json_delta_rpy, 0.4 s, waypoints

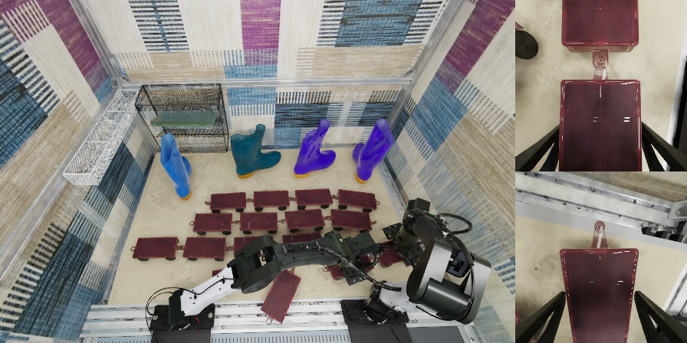R 183 -448 44, 1 -21 -98, -98 -21 4, 92. L 144 -272 26, 9 -46 -88, -98 -20 1, 92. Camera -114 57 879, 63 0 -78, -2 -100 -2

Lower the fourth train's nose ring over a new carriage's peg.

{"right": {"position": {"x": 0.5, "y": 0.3, "z": 14.3}, "grip": 1.00}, "left": {"position": {"x": 1.4, "y": -1.7, "z": 32.1}, "rotation": {"roll": -1.3, "pitch": -0.7, "yaw": 0.2}}}
